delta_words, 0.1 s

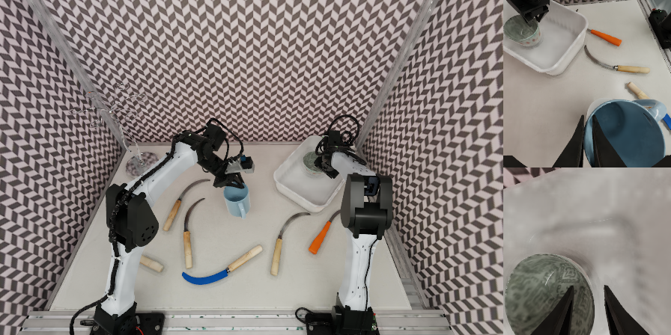R 317 745 597, 22 86 46, 72 17 -67, 39. L -43 635 438, 65 75 -11, -14 -2 -99, 11. Camera 798, -1 78 63, 100 1 0

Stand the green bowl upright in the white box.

R left 1 up 7 near 3 tipaway 0 open 1 L close 11
